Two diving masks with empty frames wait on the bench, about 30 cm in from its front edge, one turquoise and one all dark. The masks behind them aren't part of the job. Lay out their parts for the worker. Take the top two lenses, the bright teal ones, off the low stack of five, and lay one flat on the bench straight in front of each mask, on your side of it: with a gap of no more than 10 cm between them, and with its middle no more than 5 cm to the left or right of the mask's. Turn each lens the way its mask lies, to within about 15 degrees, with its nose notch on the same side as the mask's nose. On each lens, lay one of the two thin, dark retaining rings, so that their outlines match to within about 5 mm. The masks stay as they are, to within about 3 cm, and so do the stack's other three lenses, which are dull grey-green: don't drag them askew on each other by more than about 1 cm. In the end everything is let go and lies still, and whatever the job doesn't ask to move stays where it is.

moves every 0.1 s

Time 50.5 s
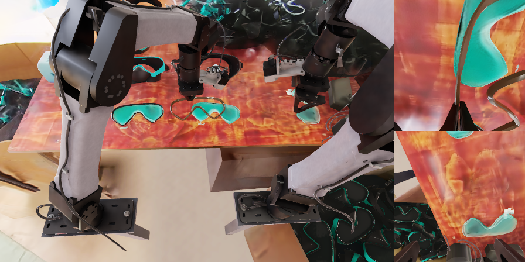C559 R574609344501600499519501598091 L502632358500600501516501401004

L522500497498511501497
L517499496498509502497
L514498496498507502497
L515498498499506501497
L514499496499506501497
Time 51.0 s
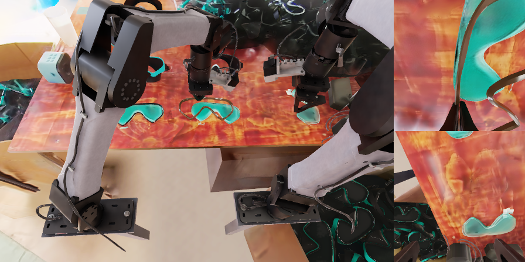C559 R574609344501600499519500598091 L510633359500600501508501400004

L513499496498506501497
L512499497498506501497
L513499497499506501497
L512499496499505501497
L510499495498505501497
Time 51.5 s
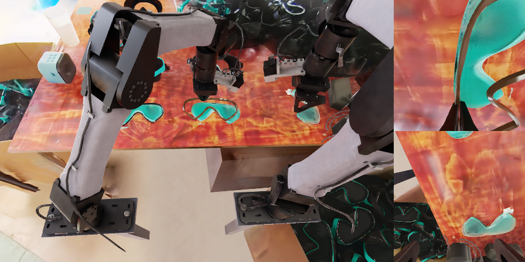C559 R574609344501600499519500598091 L513633360500600501505501400004

L507498495499504501497
L504498495498504502497
L503498495498504501497
L504498495499504501497
L504498495499504501497
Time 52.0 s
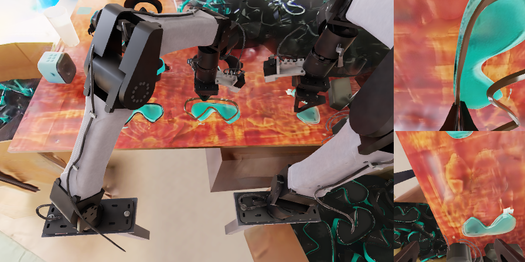C559 R574609344501600499519500598091 L514633359500600501504501400004

L504499496499503501497
L503499497
hold
hold
hold
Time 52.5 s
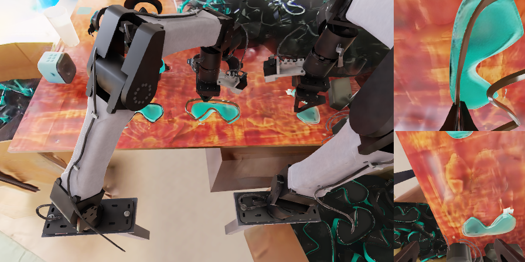C559 R574609344501600499519500598091 L515632358499600500501500400004

hold
hold
L503502504
L506504507501501500497
L508507508
L507509506
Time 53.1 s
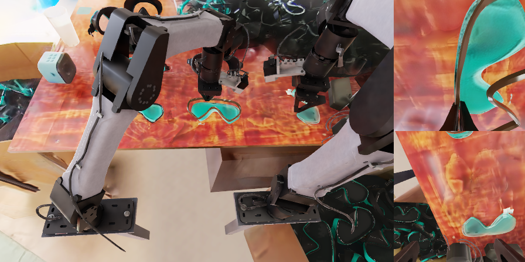C559 R574609344501600499519500598091 L516634360499600500501500400004

L506508504501501500497
L505507504
L504505504
L504505505
L504504504
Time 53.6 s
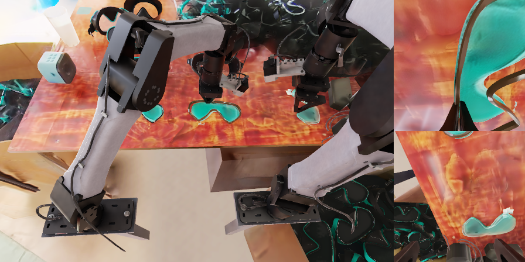C559 R574609344501600499519500598091 L517637360498600499500499400004

L504504505
L504504505
L504506505502501498497
L504505505502501498497
L504505505502501498497
L504504505503500498497
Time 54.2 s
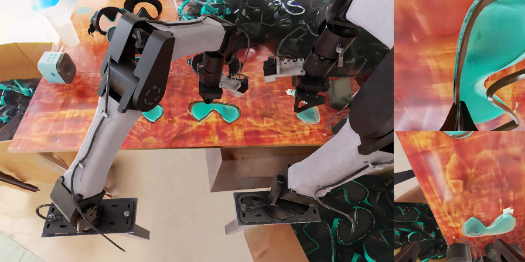C559 R574609344501600499519500598091 L517638360498600498500498400004

L504504505503500498497
L504504505503500498497
L503504503
L501503501
hold
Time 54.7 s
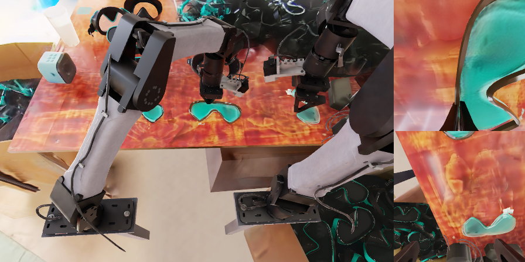C559 R574609344501600499519500598091 L518639361500600500500500400004

hold
hold
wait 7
L500498500500500500514
L500498500500500500513
L500498500500500500510
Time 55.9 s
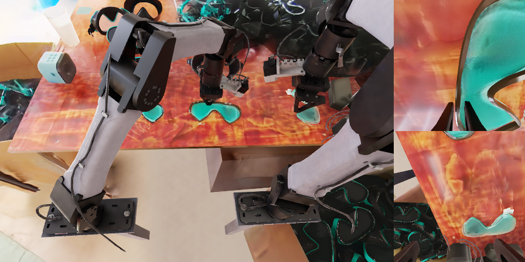C559 R574609344501600499519500598091 L518639361500600501499501400015

L500498499
L500498499
L500498499
R505500500 L500494500
R510500500 L500491499
R522500500 L500481499
R530500501 L500471499499500501500
R536500503 L500458495
